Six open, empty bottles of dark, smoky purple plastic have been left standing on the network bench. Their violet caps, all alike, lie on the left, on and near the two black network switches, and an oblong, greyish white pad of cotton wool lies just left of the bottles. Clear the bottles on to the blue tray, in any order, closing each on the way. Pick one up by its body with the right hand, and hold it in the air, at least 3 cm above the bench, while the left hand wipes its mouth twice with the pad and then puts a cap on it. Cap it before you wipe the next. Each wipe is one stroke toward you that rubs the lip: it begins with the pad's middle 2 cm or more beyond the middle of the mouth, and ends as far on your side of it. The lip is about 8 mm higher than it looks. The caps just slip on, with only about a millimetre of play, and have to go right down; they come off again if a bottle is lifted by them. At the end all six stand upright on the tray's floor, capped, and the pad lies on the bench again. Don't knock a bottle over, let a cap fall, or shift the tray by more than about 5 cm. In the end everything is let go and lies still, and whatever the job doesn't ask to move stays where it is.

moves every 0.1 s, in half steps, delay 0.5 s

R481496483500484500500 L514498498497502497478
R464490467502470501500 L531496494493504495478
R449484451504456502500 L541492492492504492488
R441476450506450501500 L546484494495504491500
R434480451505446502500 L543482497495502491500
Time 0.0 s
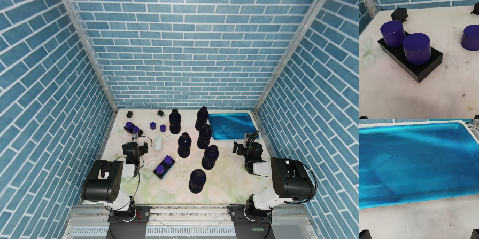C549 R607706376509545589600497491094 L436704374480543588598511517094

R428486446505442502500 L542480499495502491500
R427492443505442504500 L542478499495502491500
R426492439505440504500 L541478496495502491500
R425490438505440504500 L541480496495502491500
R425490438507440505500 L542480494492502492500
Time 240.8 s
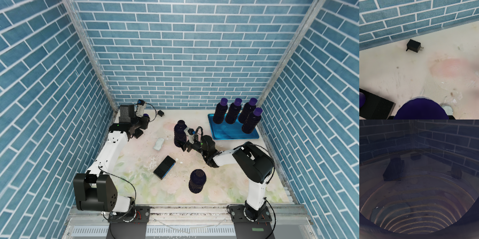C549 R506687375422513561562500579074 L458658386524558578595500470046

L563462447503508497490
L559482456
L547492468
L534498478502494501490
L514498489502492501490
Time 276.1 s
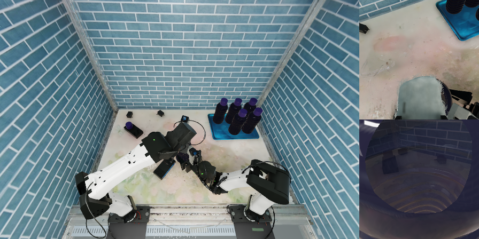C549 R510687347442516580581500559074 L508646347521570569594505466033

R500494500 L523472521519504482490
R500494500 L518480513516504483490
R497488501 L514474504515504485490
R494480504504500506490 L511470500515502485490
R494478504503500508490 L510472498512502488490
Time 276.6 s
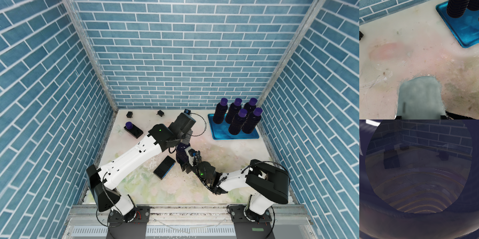C549 R510688347441518578580499561074 L511650358523570567593504464033

R494478504503500508490 L509478495511502490490
R494478504504502506490 L509480495510502491490
R494478504504502506490 L508484492508502492490
R496478505504502506490 L509490491505502493490
R496478505504502506490 L510490493505502493490
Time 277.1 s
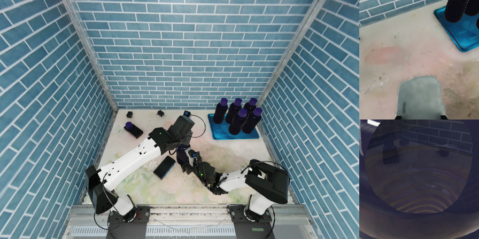C549 R510691346441520578579498561074 L511653359526567569593502464033

R496478505504502506490 L510490493504504495490
R498480505504502506490 L510490493502504495490
R496480505504502506490 L510492493
R497484503502500505490 L510496491
R497486501 L509498491
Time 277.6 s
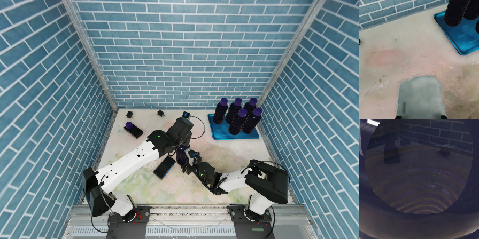C549 R510691346440520578579498561074 L511652358527564572593501464033

R498488499 L508500492
R498490499 L508500492
R500490500 L508500492
R500490500 L505500493
R500490500 L504502495
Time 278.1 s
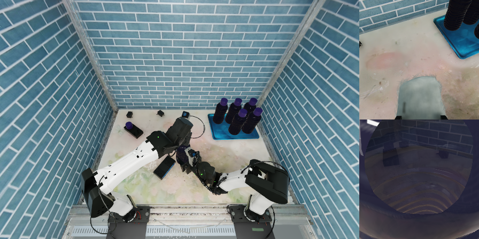C549 R510689346441519578580498560074 L511651359527562573594501465033

R500492500 L503502497
R500494500 L503504497
R500496500 L502506496
R500496500 L502506496
R500496500 L499506478
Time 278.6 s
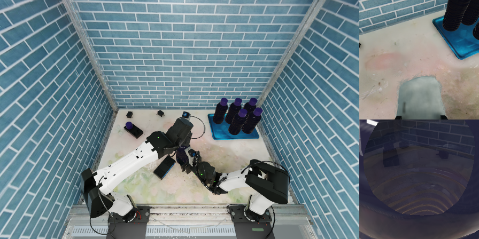C549 R510689346441519579580498560074 L512651358528562574593500464033

L494506458
L489508432
R503500503 L483510416
R505502504 L477514409493498506490
R507506505 L469518412494494508490
R507508505 L462518418494492508490
R507510505 L457520420494490508490
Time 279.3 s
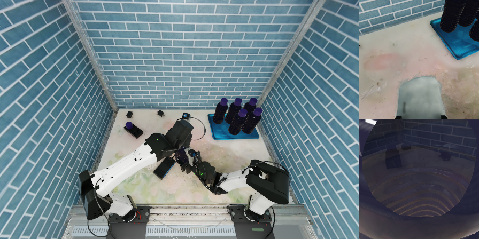C549 R509688346439517577578499562074 L512649355530560574593500463033

R507510505 L457490444494490508490
R505510504 L460462467494490508490
R505512502 L441450496497488507490
R503540493493498486490 L430428515506488496490
R503558488491496481490 L417448535510488493490
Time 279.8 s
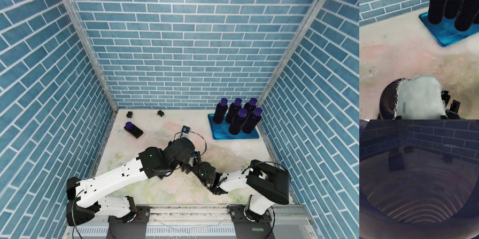C549 R508687345438516577578499563074 L512649336534559573591498459033

R503558488489496480490 L411458548511490490490
R503558488491496481490 L423480560511492490490
R502556490491496481490 L445496565512498492490
R503546493494498484490 L470504572513502490490
R502526495496498489490 L483506578516504488490
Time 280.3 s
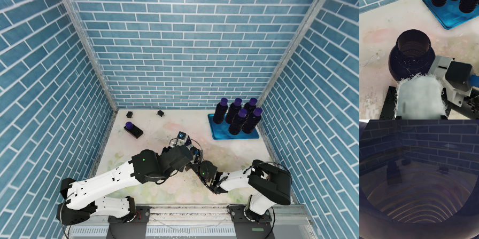C549 R509680347440508580580503560074 L504648328529567569591502460033

R500508496 L488502580520504485490
L492496582523504484490
R498496499 L497492586525504483490
R498494499 L498490589527504484490
R498494499 L499496591528504486490
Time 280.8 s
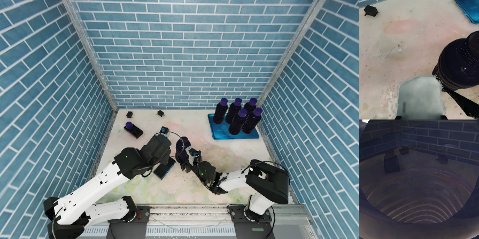C549 R510687347441516579580500560074 L487655337522570567594503466033

R498494499 L498500593527502488490
R500494500 L495500594527502488490
R500494500 L492498597529502489490
R500494500 L491498599531502490490
R500494500 L492500597531502490490
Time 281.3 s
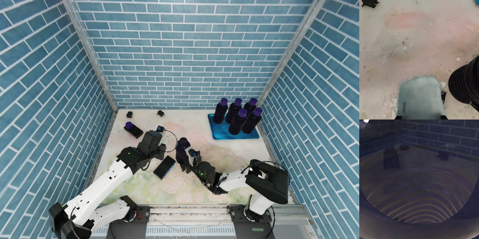C549 R510688347441517579580499560074 L482668347524572565594500466033

R500494500 L490502596533502490490
R500494500 L487502597533502490490
R500494500 L486502596532502492490
R500494500 L485502598534502493490
R500494500 L486504596534504493490
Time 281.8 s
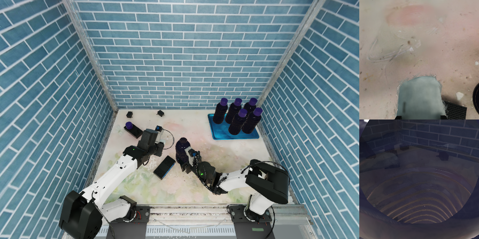C549 R510688347441517579580498561074 L478683358524573563594498466033

R500494500 L484506596534504493490
R500494500 L484510589535502496490
R500496500 L487512584535502496490
L488514580535502496490
L491518575535500496490
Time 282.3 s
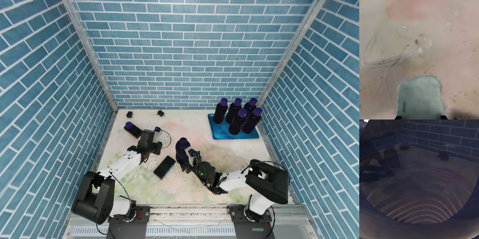C549 R510688347441517579580498561074 L474698367526574562594496465033

L493520571535498496490
L494500563534498498490
L488494547524496500536
L484492530514496502536
L482490525512496503529
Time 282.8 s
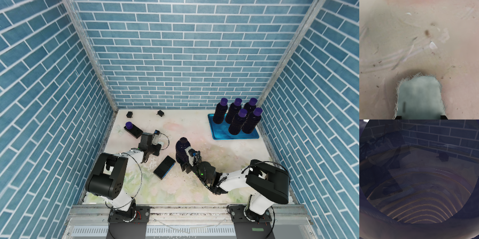C549 R510688347441517579580499561074 L472714373529573562593495463033

L484476532514496502500
L484476532514494502500
L484476532515494500500
L488476532515494500500
L488442521513496501500
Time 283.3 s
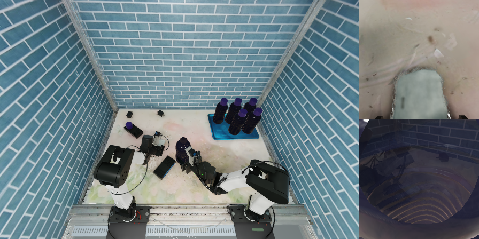C549 R510688347440517579580499561074 L473719377531567567592496461067

L490408509511498500500
L475388513509500500500
L459382523508502501500
L441418529499504502500
L436454522490508502500
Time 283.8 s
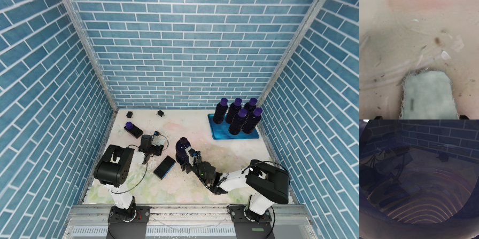C549 R510688347440517579580499561074 L471718378530566569592497462067

L435474517488512501500
L438478521488514501500
L441484524488516501500
L443488525488516501500
L443488525489516500500
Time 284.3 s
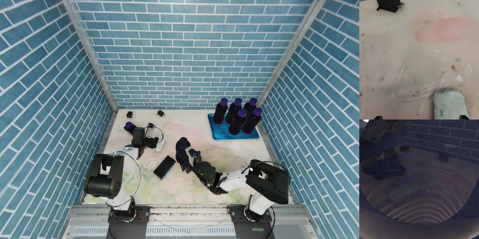C549 R510688347440517579580499561074 L462702384527562573594500465067

L442490522490516498500
L439488523490516498500
L440488522492514499500
L442488522493514497500
L443490521493514497500
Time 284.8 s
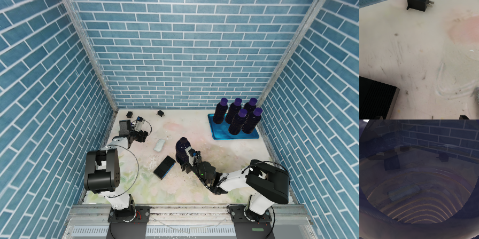C549 R510688347440517579580499561074 L444698391527567570593501463067

L446492518493514497500
L467492510493514495500
L479492504493514495500
L486490502494512493500
L485490504496510494500
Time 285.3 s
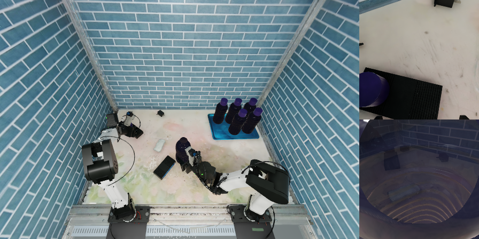C549 R510688347440517579580499561074 L427697398527570566592502461068

L483490503496508494500
L488490501497508492500
L495490502497508492500
L497490501497508492500
L499488502497506492500
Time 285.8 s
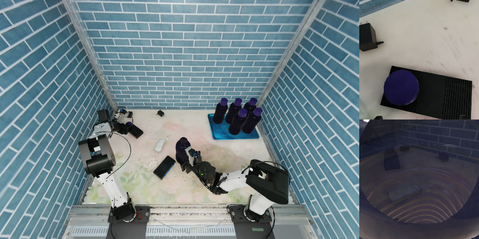C549 R510688347440517579580499561074 L417697402529571564590502457068

L497488501499506493500
L498488499499506493500
L503490499499506493500
L509490500499504493500
L512490497497504492500
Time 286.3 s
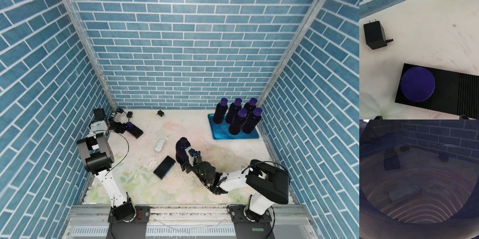C549 R510688347440517579580499561074 L412697403530572563590501456068

L514488498497504492500
L514488498499504493500
L513488499499504493500
L512492499499504493500
L509492500
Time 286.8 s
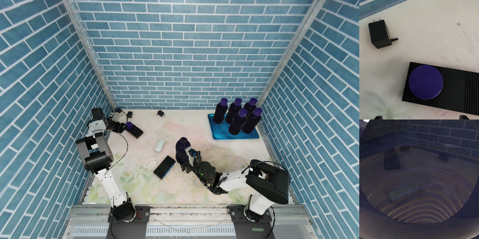C549 R510688347440517579580499561074 L409697404530572562589502455068

L507498499
L505502498
hold
hold
hold
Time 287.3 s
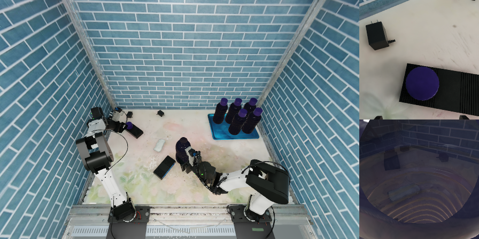C549 R510688347440517579580499561074 L410696404532572561589499454068

L508518517
L515532531
L512530532
L512528536
L505516537507496505500
L500512539508496506500
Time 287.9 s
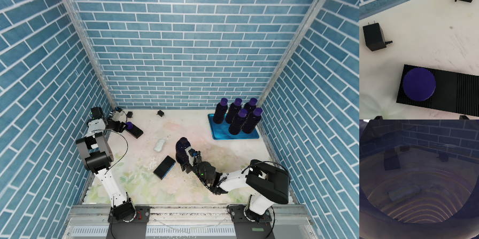C549 R510688347440517579580499561074 L411696403534572561589498454068

L497508531507494505500
L495508526506494507500
L495508522504494506500
L495510522504494506500
L496514520504494506500
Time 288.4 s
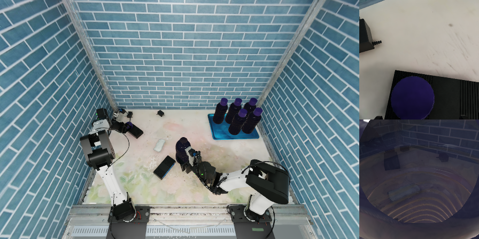C549 R510688347440517579580499561074 L415703407537572559587495452068

L494514519504494506500
L493512516504496506500
L494516515502496505500
L494512513501496507500
L494506513502494505500
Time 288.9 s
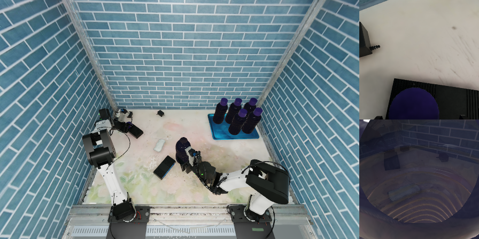C549 R510688347440517579580499561074 L416706410537572559588495452068

L492498512504494506500
L492498512504494506500
L491498509502496505500
L492500508502496505500
L495500507502496505500
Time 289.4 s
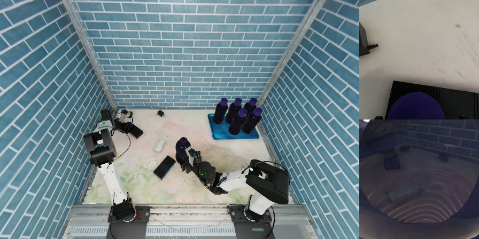C549 R510688347440517579580499561074 L416709411537572559588495452068

L496498505
hold
hold
L500502496
L502502496
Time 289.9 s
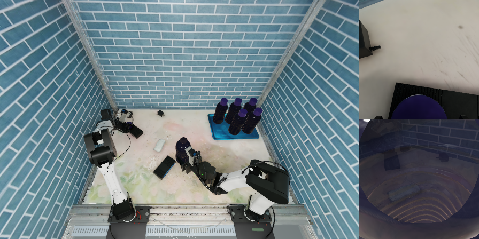C549 R510688347440517579580499561074 L416709412535571561588497453068

L502502496
L502500496
hold
hold
hold
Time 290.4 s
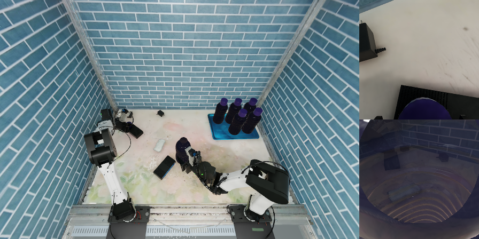C549 R510688347440517579580499561074 L415709413533571562589499454068

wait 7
L501498498500500500460
L501496498500500500460
L500496500500500500460
L500496500500500500460
L500496500500500500460
L500496500500500500460
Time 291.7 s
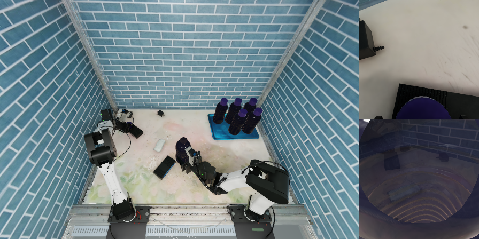C549 R510688347440517579580499561074 L415709412533572561589498454058

L500472500
L500450500
L508416492
L513386490
L536368472509502500490
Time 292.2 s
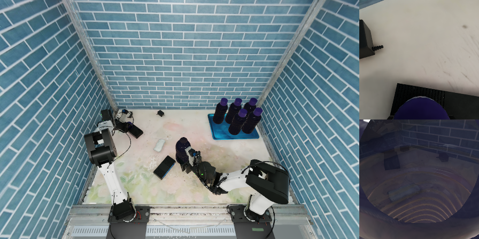C549 R510688347440517579580499561074 L415709412533572561589498454046

L554368456509504500490
L572384440508504497490
L582408429504506495490
L582428425501506492490
L581434426501506492490
L570442435501504492490
